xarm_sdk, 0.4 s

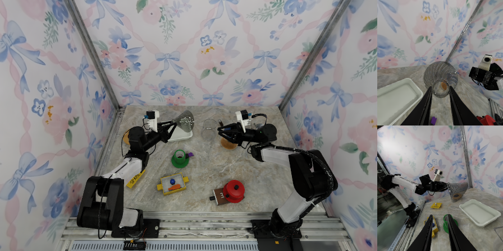R 337 -64 271, 8 99 12, 95 -4 -31, 28. L 386 156 259, 69 -72 1, -65 -62 45, 30. Camera -120 83 879, 63 0 -78, 0 -100 1
right.set_servo_cartesian([337.2, -63.7, 270.7, -69.7, -70.5, -23.5])
right.set_gripper_position(253)
left.set_servo_cartesian([386.0, 156.1, 259.1, 88.4, -63.5, 45.4])
left.set_gripper_position(279)

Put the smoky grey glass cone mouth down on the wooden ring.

right.set_servo_cartesian([307.2, -81.2, 283.1, -72.5, -69.0, -19.4])
right.set_gripper_position(252)
left.set_servo_cartesian([397.3, 203.0, 234.7, 120.9, -61.0, 16.6])
left.set_gripper_position(0)
